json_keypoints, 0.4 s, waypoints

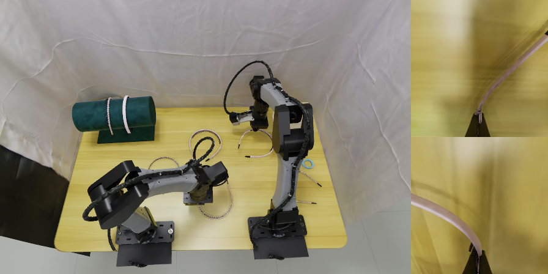R 389 -207 45, -6 -1 -100, 100 -6 -6, 5. L 102 42 15, 0 0 -100, -2 -100 0, 2. Camera -161 26 925, 51 -2 -86, -5 -100 0
{"right": {"points": [395.7, -205.8, 164.4, 376.6, -206.7, 45.3, 401.0, -208.1, 44.0]}, "left": {"points": [102.6, 41.4, 134.8, 102.1, 30.9, 14.8, 102.6, 52.7, 14.9]}}

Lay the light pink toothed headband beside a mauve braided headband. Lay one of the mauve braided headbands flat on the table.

{"right": {"points": [335.9, -211.6, 183.2, 324.4, -208.3, 63.3, 342.8, -216.1, 63.0]}, "left": {"points": [103.0, 42.1, 134.9, 101.4, 20.1, 14.8, 103.0, 64.6, 14.9]}}
